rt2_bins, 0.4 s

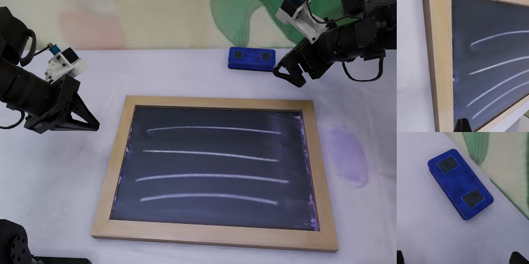R 427 -146 84, 51 45 -73, 74 -67 11, 95. L 241 229 96, 6 -60 -79, -4 -80 60, 0. Camera -72 14 534, 57 5 -82, 4 -100 -3

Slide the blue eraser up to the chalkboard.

0 137 139 116 128 125 141 0 127 124 116 120 134 125 255
